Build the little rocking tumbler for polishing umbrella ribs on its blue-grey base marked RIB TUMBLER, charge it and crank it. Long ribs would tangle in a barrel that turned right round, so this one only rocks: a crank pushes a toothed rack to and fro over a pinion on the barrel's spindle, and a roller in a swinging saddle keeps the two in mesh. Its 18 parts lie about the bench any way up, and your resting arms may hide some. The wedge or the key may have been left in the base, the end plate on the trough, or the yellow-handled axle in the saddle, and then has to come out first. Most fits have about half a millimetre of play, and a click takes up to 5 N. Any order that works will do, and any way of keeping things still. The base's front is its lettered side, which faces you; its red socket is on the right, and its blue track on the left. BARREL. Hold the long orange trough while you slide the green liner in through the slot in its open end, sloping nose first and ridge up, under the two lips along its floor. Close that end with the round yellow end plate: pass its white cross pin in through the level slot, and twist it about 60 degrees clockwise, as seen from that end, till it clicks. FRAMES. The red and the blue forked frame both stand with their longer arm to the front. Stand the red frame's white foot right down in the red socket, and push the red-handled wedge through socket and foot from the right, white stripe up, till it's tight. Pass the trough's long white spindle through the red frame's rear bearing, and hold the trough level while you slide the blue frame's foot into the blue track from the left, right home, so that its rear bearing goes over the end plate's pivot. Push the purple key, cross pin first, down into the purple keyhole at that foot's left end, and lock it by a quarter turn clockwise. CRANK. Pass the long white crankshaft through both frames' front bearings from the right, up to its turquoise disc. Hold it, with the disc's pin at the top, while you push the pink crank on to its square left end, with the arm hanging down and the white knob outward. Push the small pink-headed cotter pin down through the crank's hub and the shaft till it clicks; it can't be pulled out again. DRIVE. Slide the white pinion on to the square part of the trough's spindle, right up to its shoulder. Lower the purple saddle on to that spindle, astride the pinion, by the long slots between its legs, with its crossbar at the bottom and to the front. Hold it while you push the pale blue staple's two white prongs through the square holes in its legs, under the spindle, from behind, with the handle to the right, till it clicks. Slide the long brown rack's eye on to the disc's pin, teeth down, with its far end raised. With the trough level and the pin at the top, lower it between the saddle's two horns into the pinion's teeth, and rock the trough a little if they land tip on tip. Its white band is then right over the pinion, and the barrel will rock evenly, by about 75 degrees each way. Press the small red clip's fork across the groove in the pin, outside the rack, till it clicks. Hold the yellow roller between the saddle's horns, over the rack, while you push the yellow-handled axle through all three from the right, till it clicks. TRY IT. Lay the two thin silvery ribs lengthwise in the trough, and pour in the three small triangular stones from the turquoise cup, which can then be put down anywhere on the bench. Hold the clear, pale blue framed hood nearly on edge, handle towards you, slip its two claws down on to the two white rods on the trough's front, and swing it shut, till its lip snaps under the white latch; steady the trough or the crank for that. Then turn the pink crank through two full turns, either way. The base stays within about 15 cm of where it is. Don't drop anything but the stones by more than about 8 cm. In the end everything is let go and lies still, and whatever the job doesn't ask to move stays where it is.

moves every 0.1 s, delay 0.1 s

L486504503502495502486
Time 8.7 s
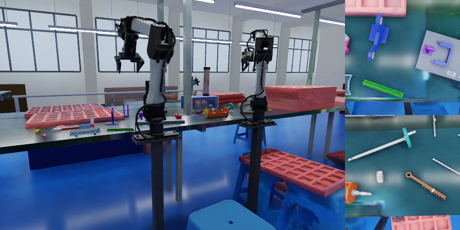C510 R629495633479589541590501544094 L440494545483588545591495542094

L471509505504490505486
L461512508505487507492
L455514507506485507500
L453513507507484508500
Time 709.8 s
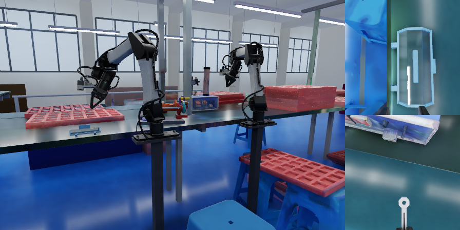C510 R599523659472592528574502567004 L400538514458584466459516590025

R471470460507491503500
R471473460507491503500
R471477459506491503500
R471479459506490504500
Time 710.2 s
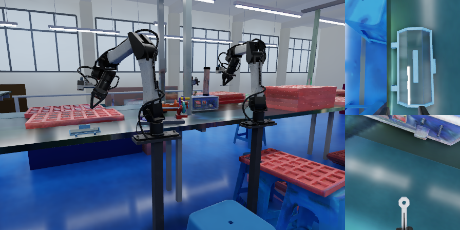C510 R590520647469592526567502574004 L400538514458584466459516590025

R472481460506491504500
R471482460506490504500
R470483461506490505500
R470484463507490505500
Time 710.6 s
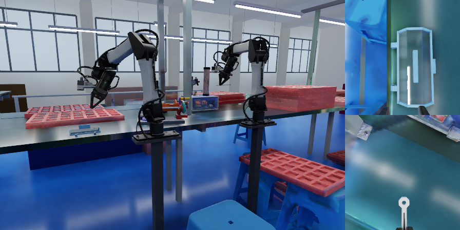C510 R580519635466592521557502582004 L400538514458584466459516590025

R470485464506490505500
R468484467507490506500
R467484469507490506500
R466484470507490506500
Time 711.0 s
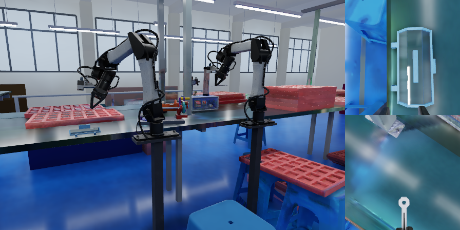C510 R571520623464592515544503590004 L400538514458584466459516590025

R464484473507491507500
R464483475507491508500
R463483477507492508500
R462482478507492508500
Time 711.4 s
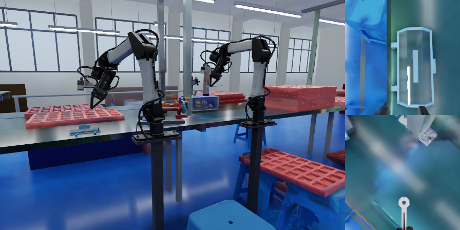C510 R559520613462592508529504596004 L400538514458584466459516590025

R460482480507493508500
R459483482506493508500
R457483486506494508500
R454482489507494508500
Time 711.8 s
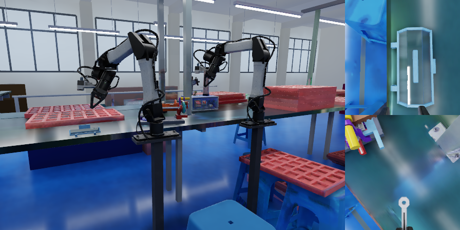C510 R548521602460592502516505599004 L400538514458584466459516590025

R466479497507498509500
R465478497507498509500
R463479495507498509500
R455480492506496509500
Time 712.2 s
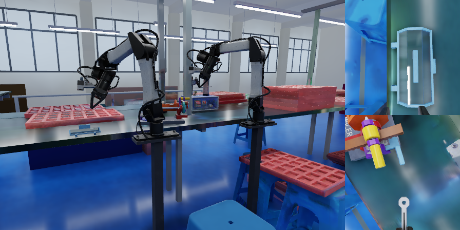C510 R539521598460592499508504600004 L400538514458584466459516590025

R450482487506495509500
R450482490505496510500
R450482491505497510500
R450483493505497510500
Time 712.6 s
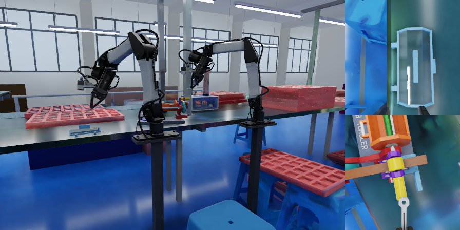C510 R526522591460592494497505600004 L400538514458584466459516590025

R449485493505498510500
R449486493505498510500
R448489496504499510500
R447490498504499510500
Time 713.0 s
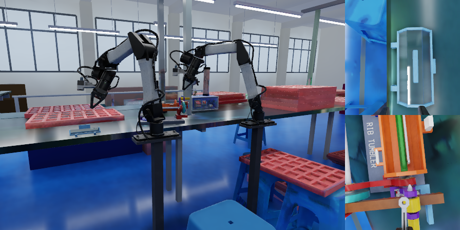C510 R512525586460591491489505599004 L400538514458584466459516590025

R447492500504500510500
R448495499504500510500
R449496498504500510500
R449497497504500510500
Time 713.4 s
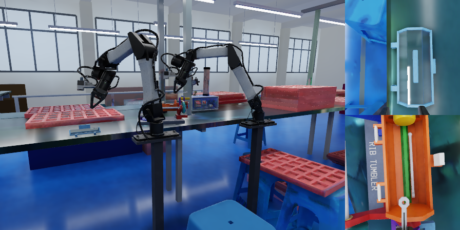C510 R499531584460591490484505599004 L400538514458584466459516590025

R450500497504500511500
R452502496503500511500
R457501497503501510500
R461500498503501511500
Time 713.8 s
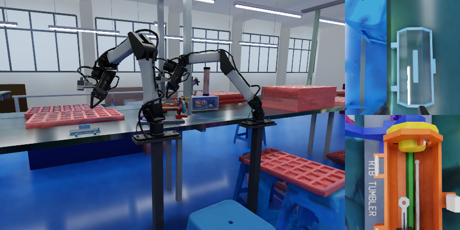C510 R488539581460591488480504598004 L400538514458584466459516590025

R465500499503501512500
R472500501503502512500
R472505501503502512500
R477511501502502510500
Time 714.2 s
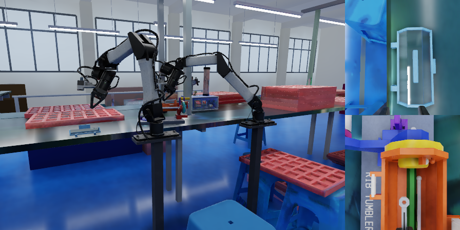C510 R483541580457589489479502598004 L400538514458584466459516590025

R484513501502502507500
R486505503502503507500
R486498503502503508500
R487496503502503508500
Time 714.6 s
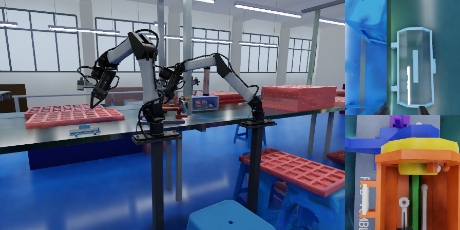C510 R483548580458590489479503598004 L400538514458584466459516590025

R489498502502503507500
R490498502501503506500
R490495502501503506500
R489493502502503507500
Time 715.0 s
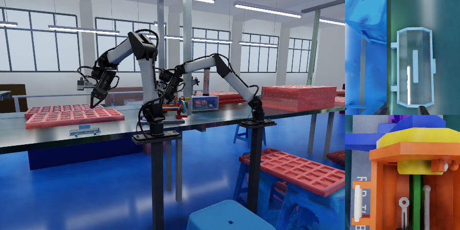C510 R483551580458590488479503598004 L400538514458584466459516590025

R489493502502503507500
R490492502501503506500
R489488503502503507500
R488487503502503507500
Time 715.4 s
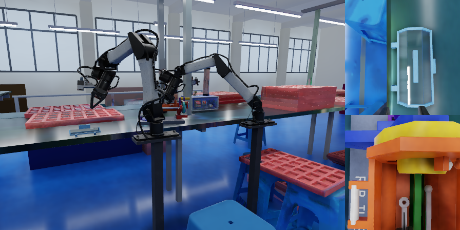C510 R483552580459590488479503598004 L400538514458584466459516590025

R488487503502503507500
R490488502502503506500
R492490502501502505500
R496491502501501504500
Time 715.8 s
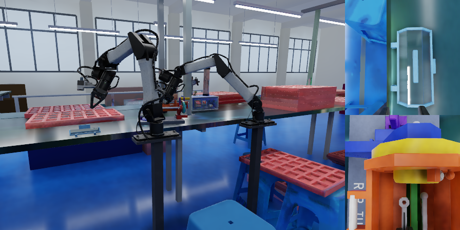C510 R481551580455589490481501598004 L400538514458584466459516590025

R498492501
R500492501
R501491501
R501492501
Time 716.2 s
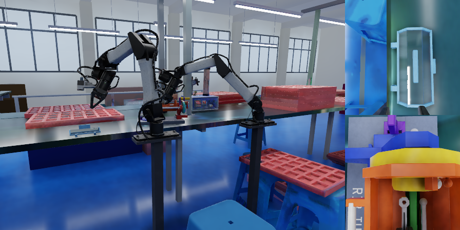C510 R480552580454588490481501598004 L400538514458584466459516590025

R501492501
R501492501
R500493501
R500496500
